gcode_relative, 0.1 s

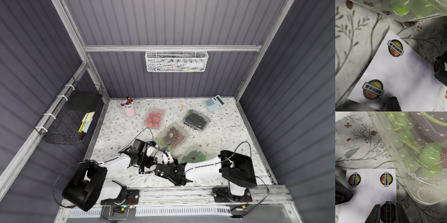R 183 52 43, 70 24 -67, 34 -94 0, 19. L 184 120 15, 11 -64 -76, -53 -69 50, 0. Camera -118 47 879, 64 -1 -77, -2 -100 0

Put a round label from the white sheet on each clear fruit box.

T1 G91 G1 X-6.9 Y-0.7 Z6.1 A0.0 B0.0 C0.0 S6.9
T2 G91 G1 X0.2 Y-0.6 Z0.0
